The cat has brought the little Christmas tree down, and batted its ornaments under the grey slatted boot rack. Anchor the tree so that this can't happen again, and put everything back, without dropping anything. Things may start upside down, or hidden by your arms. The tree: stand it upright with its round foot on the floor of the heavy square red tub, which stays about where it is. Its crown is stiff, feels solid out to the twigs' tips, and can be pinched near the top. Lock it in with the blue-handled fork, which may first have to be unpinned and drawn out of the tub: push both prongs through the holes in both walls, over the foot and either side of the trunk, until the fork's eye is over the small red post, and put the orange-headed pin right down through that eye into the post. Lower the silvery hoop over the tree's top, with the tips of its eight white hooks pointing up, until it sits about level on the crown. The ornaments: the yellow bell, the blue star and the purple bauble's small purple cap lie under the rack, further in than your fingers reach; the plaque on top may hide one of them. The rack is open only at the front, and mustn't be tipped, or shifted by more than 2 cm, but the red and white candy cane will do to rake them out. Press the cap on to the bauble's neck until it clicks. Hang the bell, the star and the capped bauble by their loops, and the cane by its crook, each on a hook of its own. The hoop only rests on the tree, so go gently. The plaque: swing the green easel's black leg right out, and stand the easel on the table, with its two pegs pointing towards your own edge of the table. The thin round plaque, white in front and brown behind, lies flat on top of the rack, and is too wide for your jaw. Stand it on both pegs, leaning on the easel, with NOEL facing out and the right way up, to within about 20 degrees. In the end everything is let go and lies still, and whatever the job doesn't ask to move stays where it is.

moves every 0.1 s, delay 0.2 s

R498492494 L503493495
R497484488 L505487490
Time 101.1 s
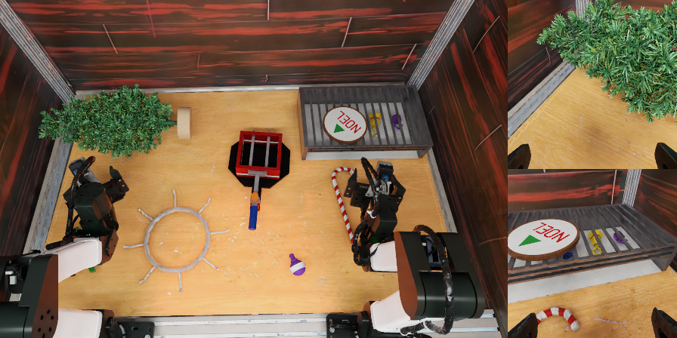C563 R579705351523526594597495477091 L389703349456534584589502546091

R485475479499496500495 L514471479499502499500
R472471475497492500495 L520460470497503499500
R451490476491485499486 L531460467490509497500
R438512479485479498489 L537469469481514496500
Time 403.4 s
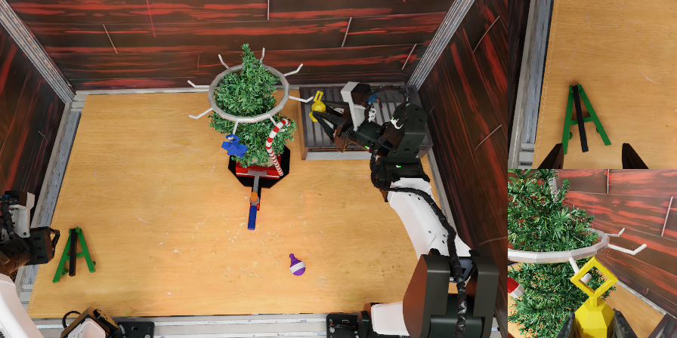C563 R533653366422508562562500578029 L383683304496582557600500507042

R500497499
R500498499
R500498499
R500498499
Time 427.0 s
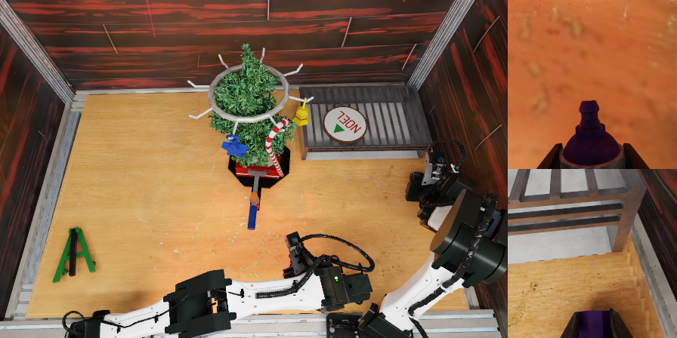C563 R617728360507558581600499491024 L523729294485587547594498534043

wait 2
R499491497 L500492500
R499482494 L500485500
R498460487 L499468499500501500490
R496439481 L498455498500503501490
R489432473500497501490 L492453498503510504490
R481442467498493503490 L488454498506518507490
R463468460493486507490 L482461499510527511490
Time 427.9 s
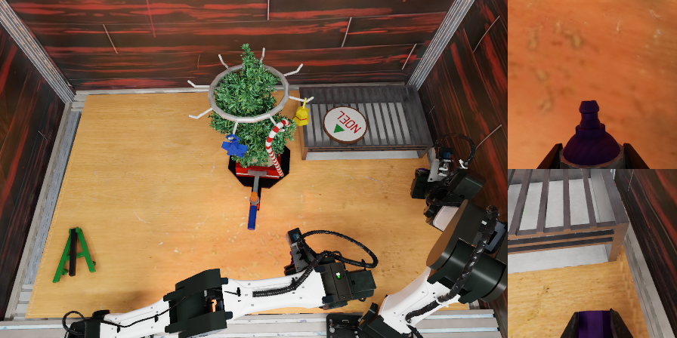C563 R617715358508556582600498491024 L523723294485587547594498533043

R450486456491480510490 L484462502513534512490
R437496452490474511490 L490465502514539511490
R428501448491471512490 L496466504515541509490
R422505445491468514490 L498467506516541508490
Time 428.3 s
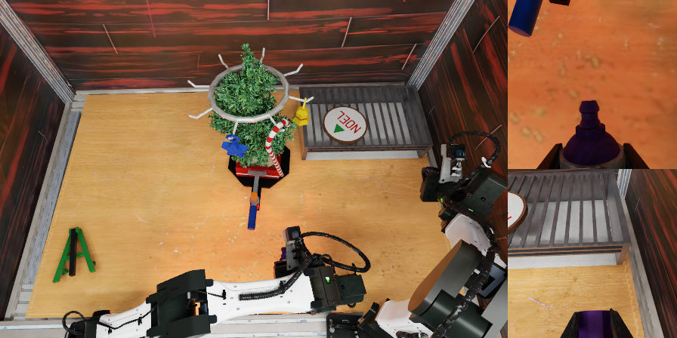C563 R608699348495557582600501506024 L513716294485581556599515506043

R419507443490467515490 L500466506517541507490
R418505443491467515490 L502466506517542507490
R417502441492467515490 L504465505517542507490
R417499440493466515490 L504465505517542507490
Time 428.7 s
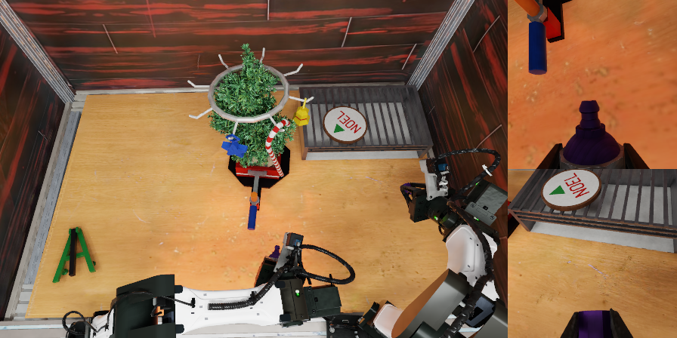C563 R591698336470560574595510531024 L508712296495575566592528474043

R416498440492466516490 L505465504517542507490
R416497439492466516490 L505465503517542507490
R417494438492467516490 L506464503517541506490
R419492437492468517490 L505465503516541506490
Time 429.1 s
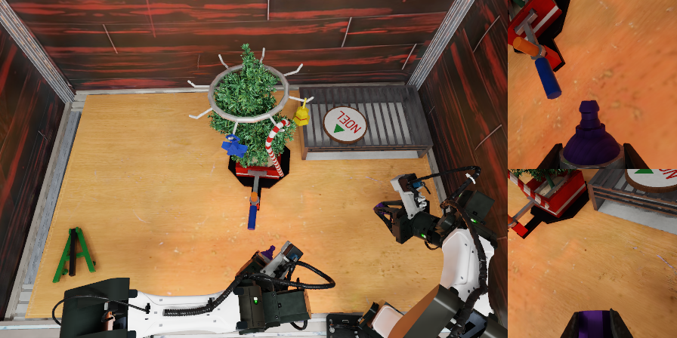C563 R571698323444560557579520558024 L502708296513569571569545444043

R421490437492469517490 L505466503515541506490
R424489438491470517490 L506468501514541505490
R427487439491471516490 L507469498513540505490
R435488452490477514490 L509471496512537503490
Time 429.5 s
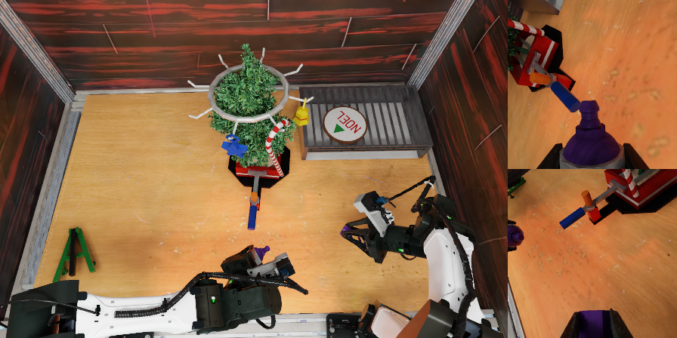C563 R547697308422556530552530580024 L498703298530564571536561430043

R442490465488482512490 L509472495511534502490
R453492482487490509490 L510474494509529500490
R460495493487495507490 L510476494508526499490
R468497499488499504490 L511478494506521497490
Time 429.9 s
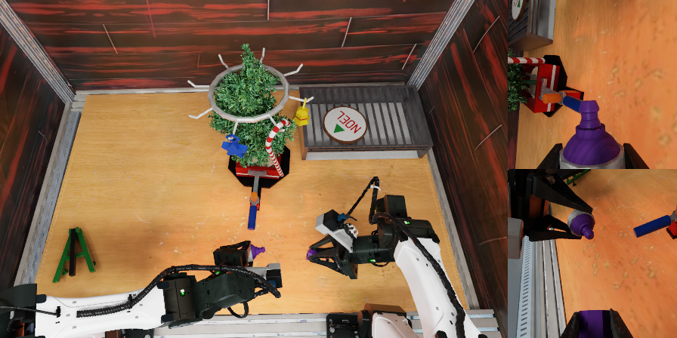C563 R526695295413549501522536591024 L495700299544563564506569428043

R472497500490500502490 L510479494505518496490
R478498501491501501490 L510480494504513494490
R482500500492502499490 L510481494503510492490
R487502500493503498490 L510482494502507492490
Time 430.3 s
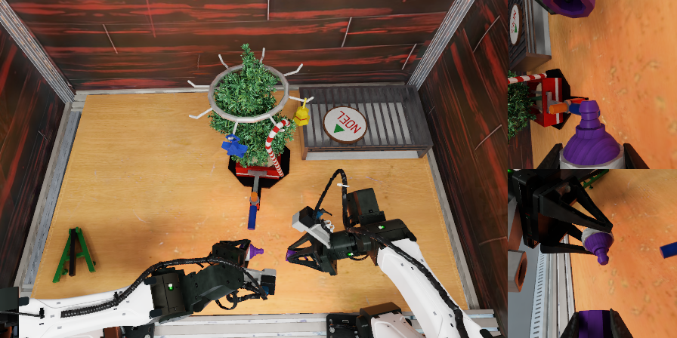C563 R515693295412546492514542590024 L494698299550564559489572431043

R490503499495503498490 L510482496502506491490
R495504499495503498490 L510481497502504490490
R498505497496502498490 L510481497502504490490
R500506496496502498490 L510481497502503490490
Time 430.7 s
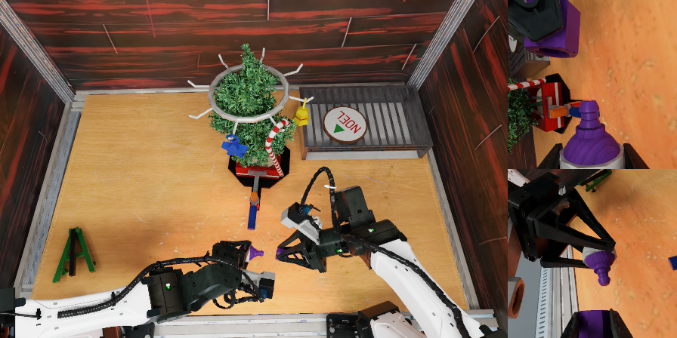C563 R510693296412546491514545588024 L495699298551565557484572432043

R501506494496501498490 L510481497501503489490
R502506493496501498490 L510481497501503489490
R502507493496500498490 L510481497501503489490
R502507492496500498490 L510480497502503489490
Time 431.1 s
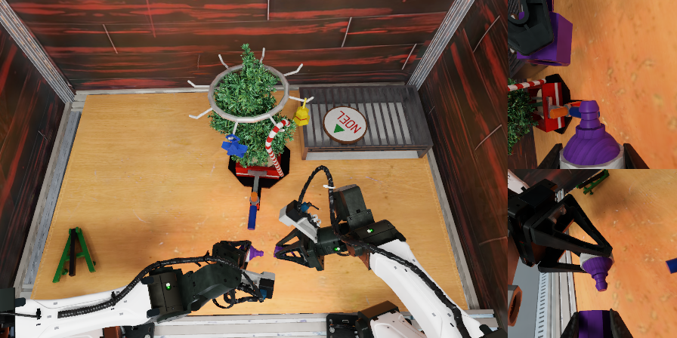C563 R509692297411546492516545588024 L495699298551565557484572432043

R502507492496500498490 L510480497502503489490
R502506492497500498490 L510480497502503489490
R502506492497500498490 L510479497502503489490
R502506492497500498490 L511479497502503489490
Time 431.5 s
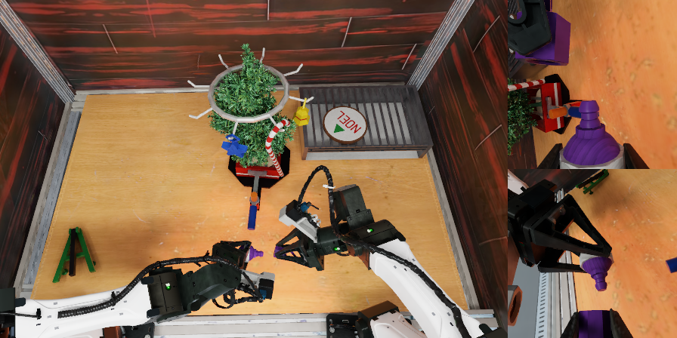C563 R509692297412546492516546588024 L494699298551565556484572432043

R502506492497500498490 L511481498501502490490
R502506492497500498490 L510485498501502492490
R502505493497500498490 L509486498501502492490
R502503495497500499490 L509486498501502492490
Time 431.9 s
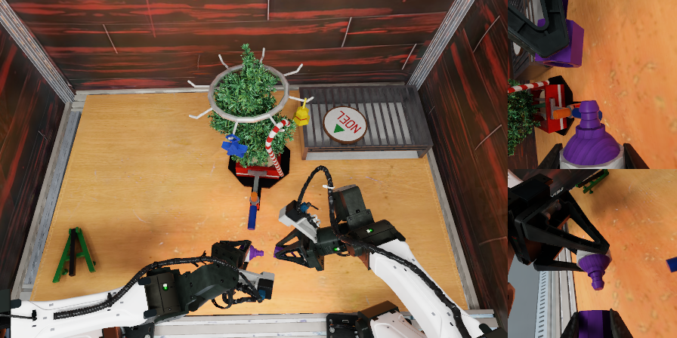C563 R509693297412546492516546587024 L495697298553563557485573433043

R502502496 L509486498501502492490
R501501497 L509486498501502492490
R501501498 L509486498501502492490
R501501498 L508488498501502493490
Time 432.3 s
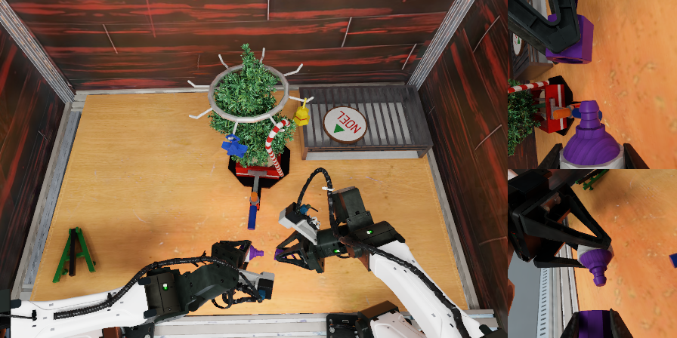C563 R509694296412547491516547587024 L495697298553563557485573433043

R501501498 L506491498500501495490
R501501498 L503496499
R501501498 L502498499
R501501498 L502498499
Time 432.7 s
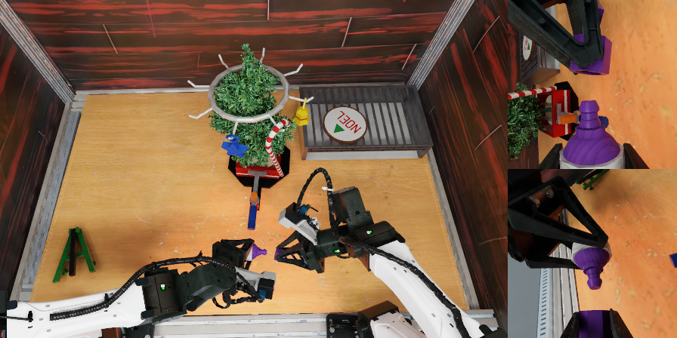C563 R509694296412547491516547587024 L496694298557559557489574434043

L502499499
L501499499
L501498500
L501498499
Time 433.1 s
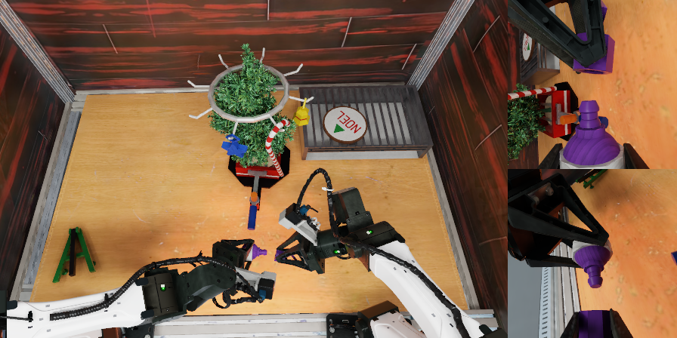C563 R510694295413548490517548586024 L497694298557559556489574434043

L501499499
R497500501501500499490 L502498499
R495500501 L501498500
R493500504501502498490 L501498500
R492501506502502497490 L501498500
R494501507503503497490 L502498499
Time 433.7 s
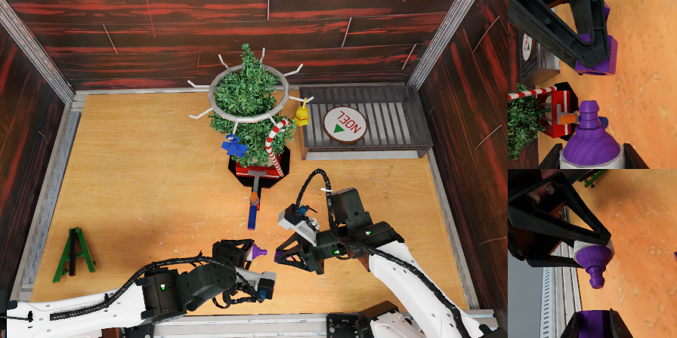C563 R509694295413548490516549586024 L497694298557559556489574434043

R496501507503503497490 L502498499
R498500507503503498490 L501498499
R498500506503502499490
R499500505502501499490 L501498500
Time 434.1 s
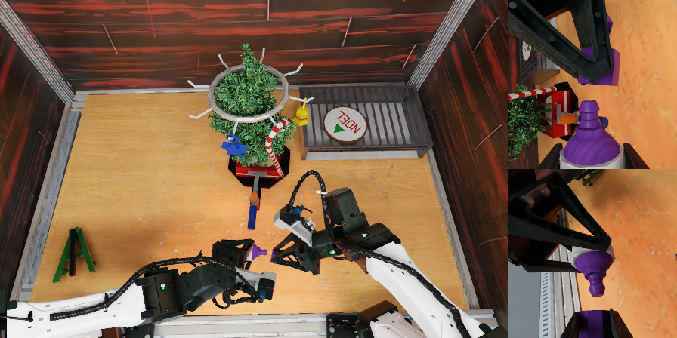C563 R507695295414550490518548586024 L497694298558559556489574434043

R499500504
R499499504
R499499504
R499499504
R499499504
R499499504
R499499504
R499499503
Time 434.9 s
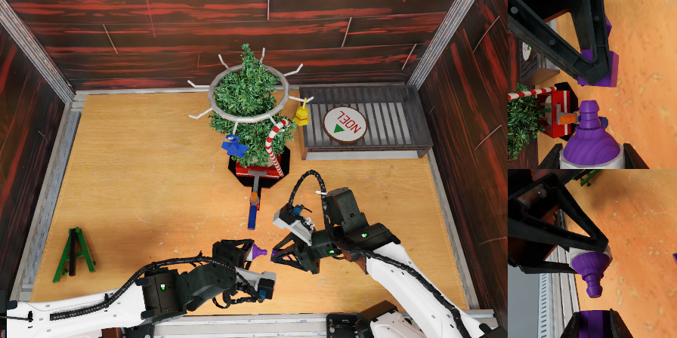C563 R507695295414550491519548586024 L497694298558559556489574433043

R499498503
R499498503
R499497503
R499497503
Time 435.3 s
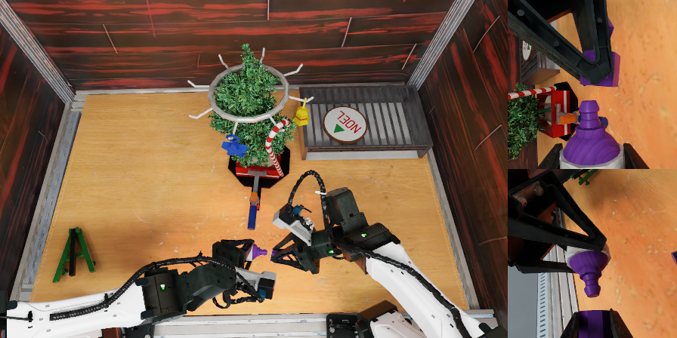C563 R507695295414551491520548586024 L497694298558559556489574433043

R498497503
R498497503
R499497503
R499497503
R499497503
R499497503
R499497503
R499497503
R499497503
R499497503
R499497503
R499498502
R499499501
R500499501
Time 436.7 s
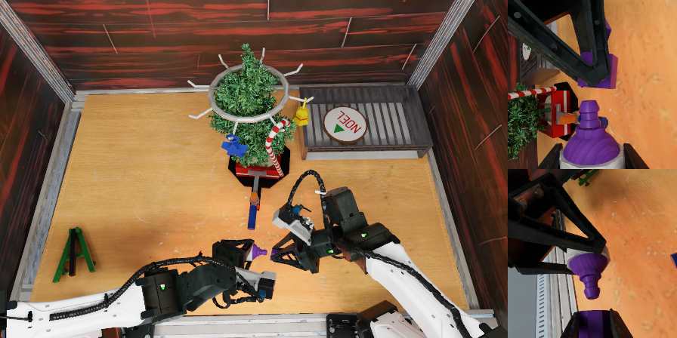C563 R507695296414551492519547586024 L497694298558559556489574433043

hold
hold
R499498501
R499498500500500501490
R499498500
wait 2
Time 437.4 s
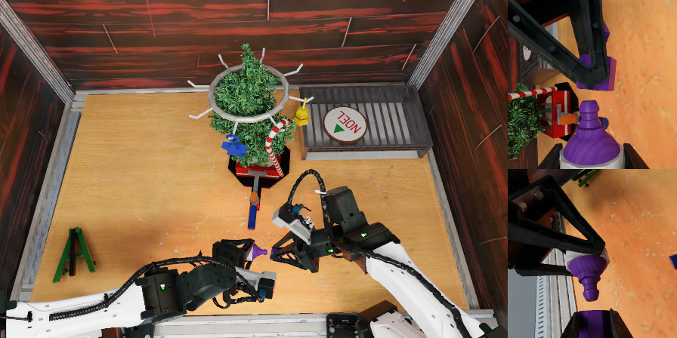C563 R507695296414551492520546586024 L497694298558559556490574433043

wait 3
R498499498 L501500499
R497499496500498501490 L501500498500501500490
R496499494 L502500496500502500490
R496500493500497501490 L503501494
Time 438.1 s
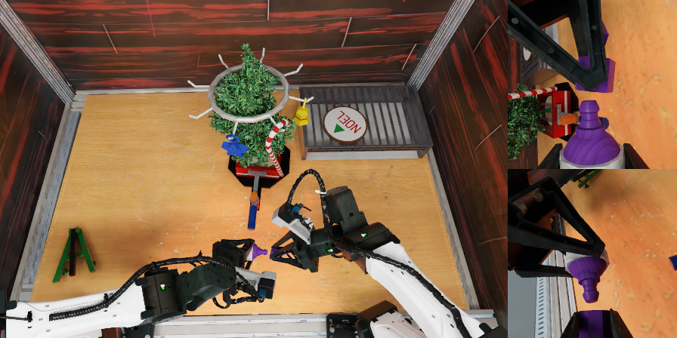C563 R506694296414550492519546586024 L497694298558559556490574433043

R496500492500496500490 L504501492501503500490
R496501491500496500490 L504501491501503500490
R497500493 L503501493
R497500494 L503500495
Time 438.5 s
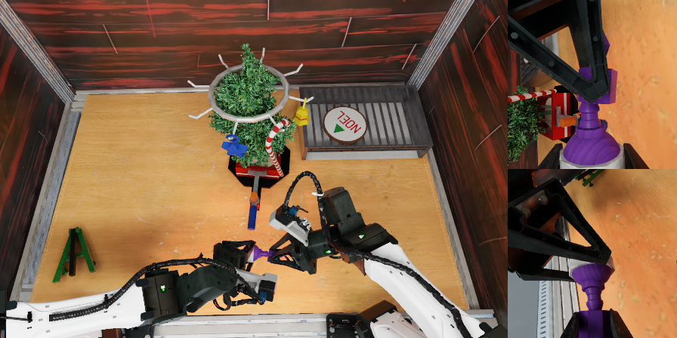C563 R505694295414551490517547587024 L497694296558559556488574434043

R498499495 L504500496
R498498496 L504499496
R498498496 L504499496
R498498496 L504499496
R498498496 L504499496
R498498496 L504499496
R498498496 L504499497
R498498497 L504499497
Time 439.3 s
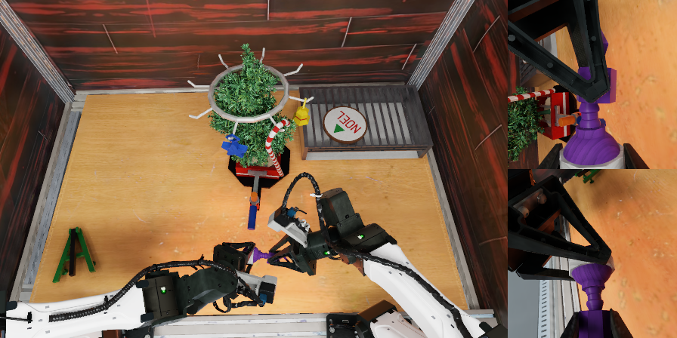C563 R505695294415551489517547587024 L497694296558560556487574434043

R498498498 L504499498
R498498498 L504499498
R500498500501500502490 L503499500
R501498502 L501499502500501499490
R503498505501502502490 L500499505500500498490
R505498508501504502490 L499499507500499499490
R505498508501504502490 L499499507
R504499507500503501490 L499500506
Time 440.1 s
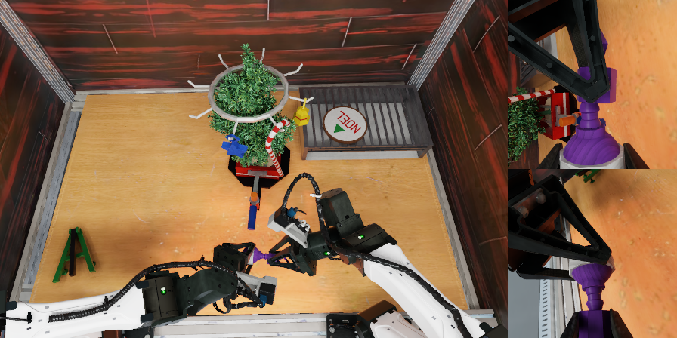C563 R505695294415551489517547587024 L497694296558559556487574434043

R504501505 L498502504
R503502504 L498503503
R503502504 L497503503
R503503504 L497503503
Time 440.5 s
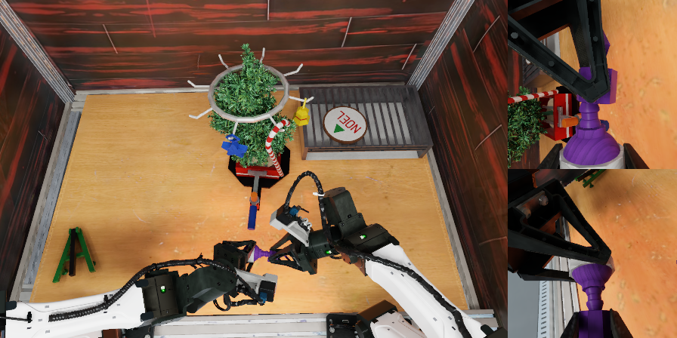C563 R506694295414550491517546587024 L498693297559558556489575434043

R503503504 L498503503
R503503504 L497503502
R503503504 L497503502
R503502504 L497503503
R503502503 L497504502
R502502502 L497504502
R502502502 L497504502
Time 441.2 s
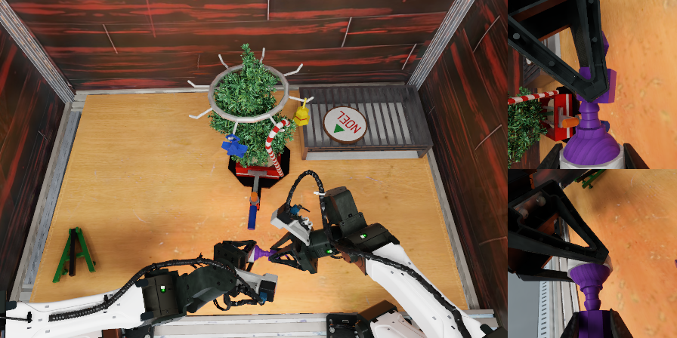C563 R506694295414549491518547586024 L498693297559558556489575434043

R502503502 L497504502
R502502502 L497504502
R502503502 L497504502
R502503502 L497504503
R502503502 L497504502
R502503502 L497504502
R502502501 L497504502
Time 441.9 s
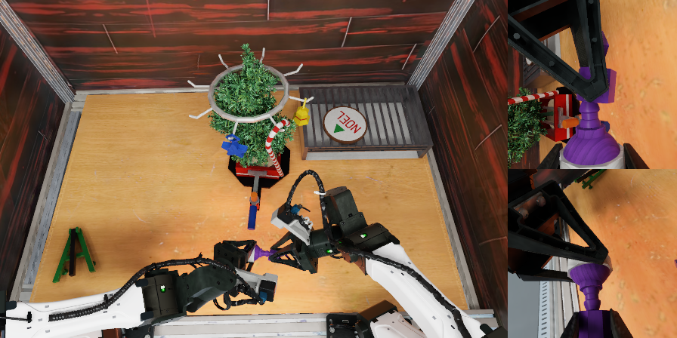C563 R506694295413549491518547586024 L498693297559558556489575434043

R501502501 L497504502
R501502500 L497504502
R501502500 L497504502
R501502500 L497504502
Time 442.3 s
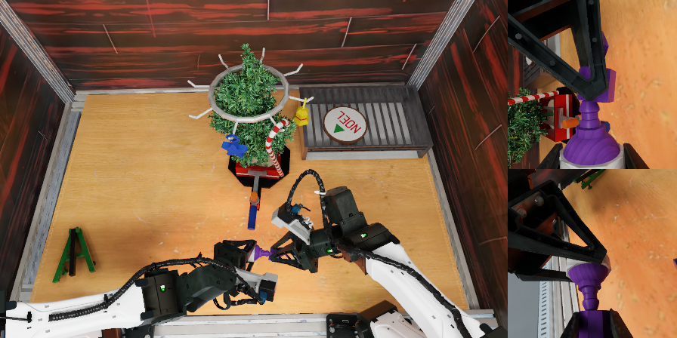C563 R506694296413549491518547586024 L498693297560558556489575434043

R501502500 L497504501
R501502500 L497504501
R501502500 L497504501
R503501500500500500490 L497504501
R505500499500500501490 L497504501
R506500498500499502490 L497504501
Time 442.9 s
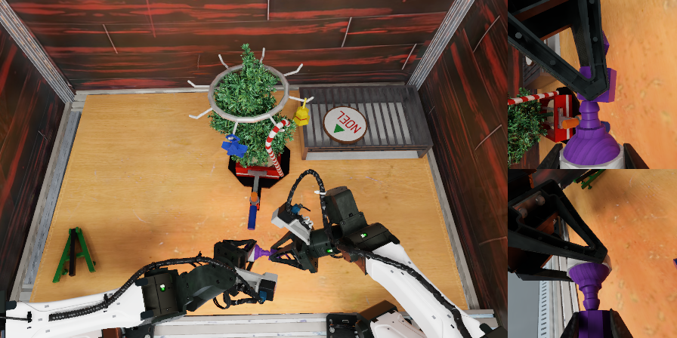C563 R506694296413549491518547586024 L498693297560558555489574434043

R505499495499498502490 L497504500
R502499493498498503490 L497504500
R501499492497498502490 L498503500
R500499493497498502490 L498504500
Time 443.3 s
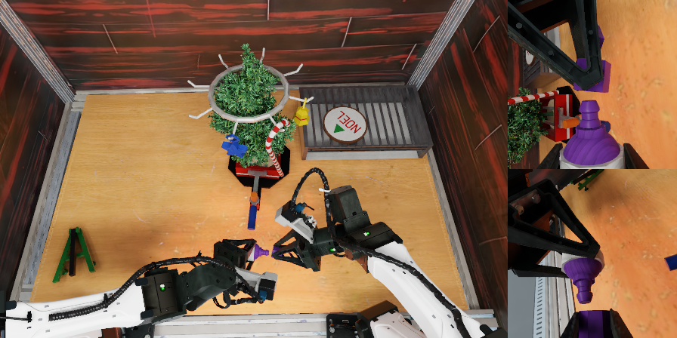C563 R508694297413549493519546587024 L498693297560558556489575434043

R500499493497498502490 L498503500
R500499494498498502490 L498503500
R500499494498499502490 L498503500
R500499494497499501490 L498503500
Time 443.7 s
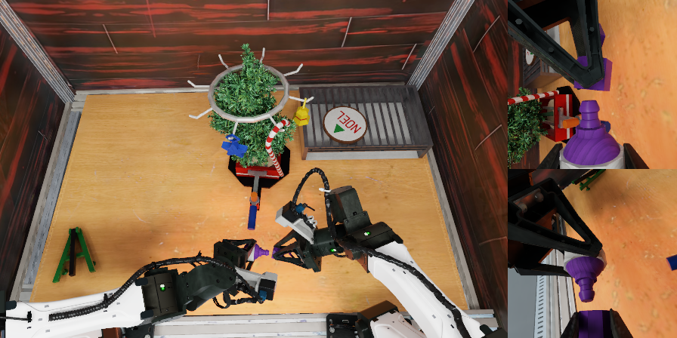C563 R508694297413549493518546587024 L498693297560558556489575434043

R500499494497499501490 L498503500
R500499495497499501490 L498503500
R500499495498499502490 L498503499
R500499495498499502490 L498503499
R500499495498499502490 L499502499
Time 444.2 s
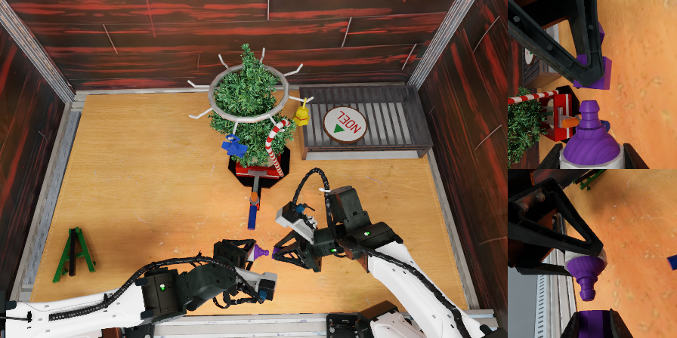C563 R508694296413549492518546587024 L498693297559558556489574434043

R500499495498499502490 L499502499
R499499495498499502490
R500499495
R500499496
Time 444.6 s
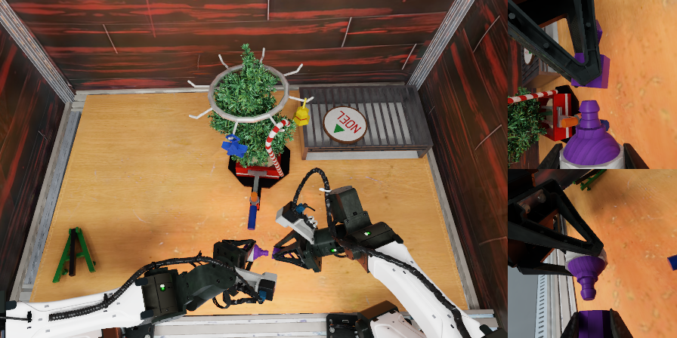C563 R508694296413548492518546587024 L497693297559559555488574434043

R500499497
R500500497
R500500498
R500500498
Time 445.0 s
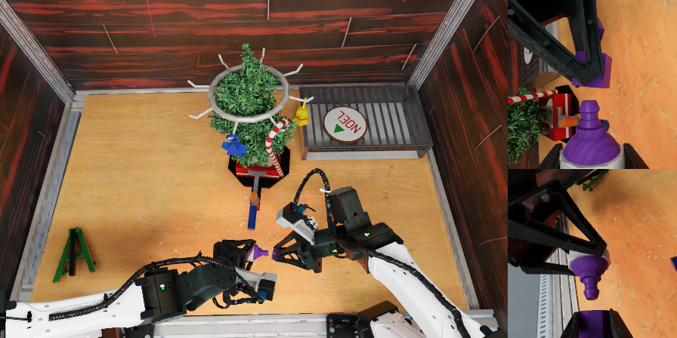C563 R508694296412547492517547587024 L497693297559559555488574434043

R500500498
R500500498
R500500498
R500500498
R500500498
R498502499499500498490
R496503500500501497490
R497503500500501497490
R498503502500501497490
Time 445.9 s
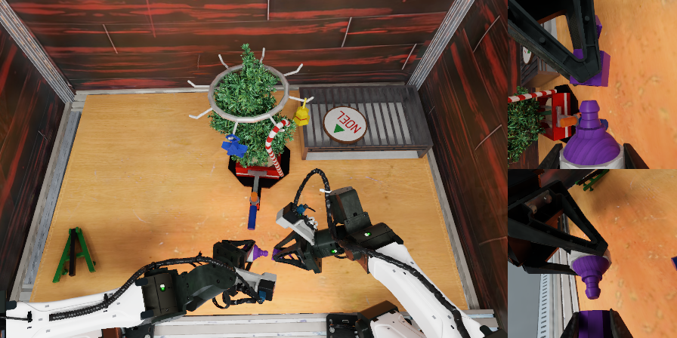C563 R508694296412547491517547587024 L497694297559559555488574434043

R499503503500502497490
R499503503500502497490
R499503503500502497490
R500503503
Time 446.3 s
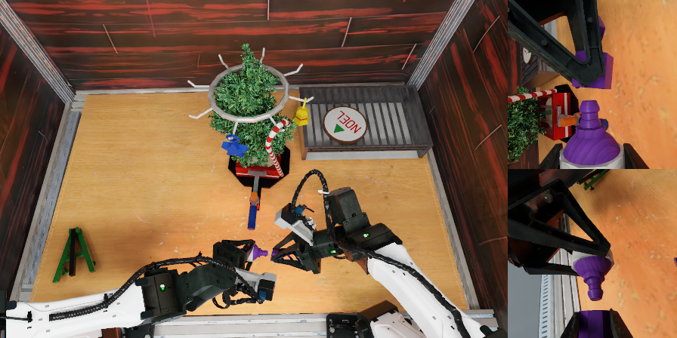C563 R507694295413548491517548586024 L497694297559559556488574434043

R500502503
R500502503
R500502503
R500502503
R500502503
R500502503
R499502502
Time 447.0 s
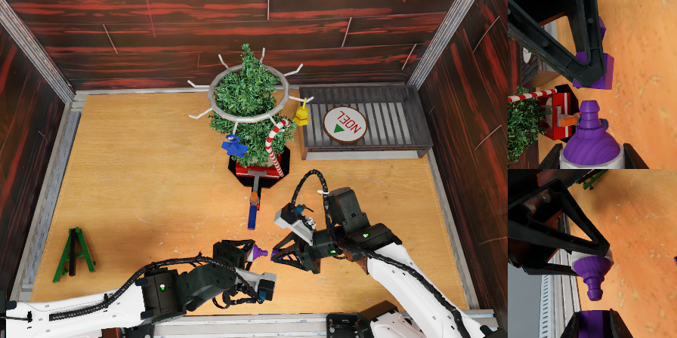C563 R507694295413548491518548586024 L497694297559559556488574434043

R499501502
hold
R500499502
hold
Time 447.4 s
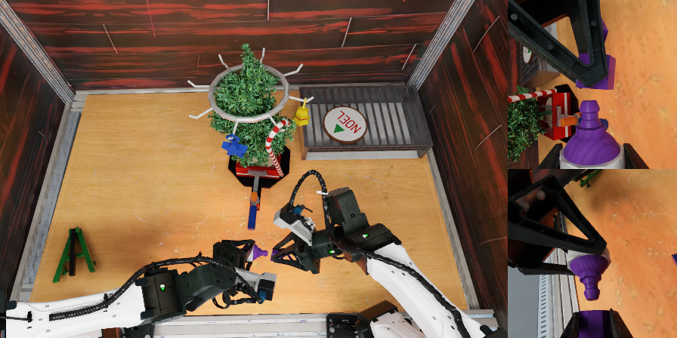C563 R507695295414550492519548586024 L497694297559559556488574434043

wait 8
R498499499501499501490 L501500499
R497499497501498501490 L502500497
R495499495501497500490 L503500495500501499490
R495499493500496500490 L504500493500502500490
R495500493500496500490 L505500492500503500490
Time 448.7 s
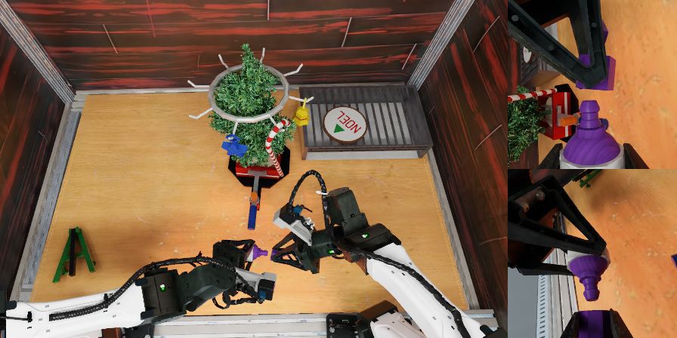C563 R507695295414550492519547586024 L497694297559559556488574434043

R495499493500496500490 L505499492
R496499495 L504499494
R498499497 L503499497
L503498499
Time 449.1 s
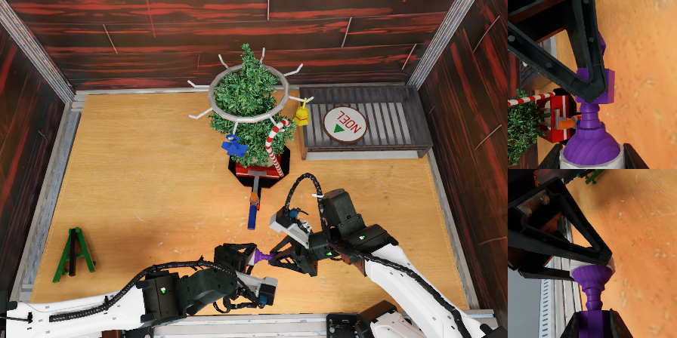C563 R506695293414550488516547587024 L498694295559559554487574434043

L503498499
L503498499
L503498500
L503498500
L503498500
L503498500
